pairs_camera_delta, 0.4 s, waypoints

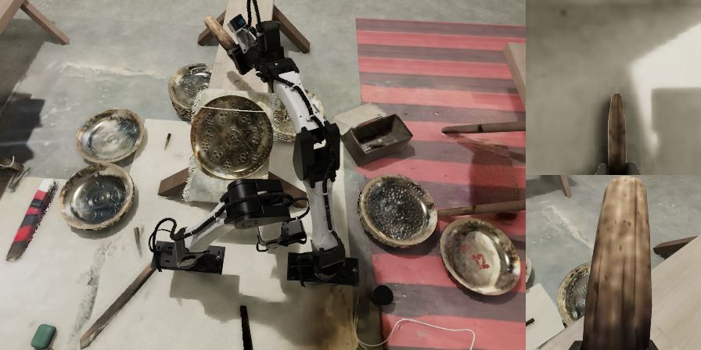R -87 -377 951, -64 -44 63, 72 -64 28, 33. L 53 196 1127, 12 2 99, 96 25 -13, 10. Camera 1106, 2 -46 -89

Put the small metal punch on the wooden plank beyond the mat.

R: position x=+0 y=+0 z=+1 rotation rx=+0.2 ry=+0.0 rz=+0.1 grip=-33 | L: position x=+1 y=+8 z=-49 rotation rx=-1.0 ry=+9.5 rz=+19.1 grip=-10
